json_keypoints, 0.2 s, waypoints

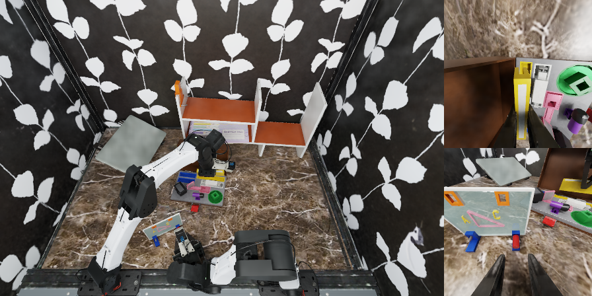R 140 71 40, 83 42 -38, 46 -89 2, 36. L 412 -26 78, 22 -14 -96, -97 8 -23, 16. Camera -131 -64 882, 65 -1 -76, 0 -100 2
{"right": {"points": [40.7, 20.4, 85.4, 126.8, 95.6, 39.5, 152.6, 45.9, 40.5]}, "left": {"points": [385.2, -9.3, 194.0, 394.5, -25.0, 74.0, 429.2, -27.8, 82.5]}}

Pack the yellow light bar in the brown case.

{"right": {"points": [40.7, 20.4, 85.4, 127.1, 95.2, 39.5, 152.3, 46.3, 40.5]}, "left": {"points": [390.9, -10.1, 180.5, 406.7, -26.4, 62.3, 426.1, -28.2, 66.8]}}
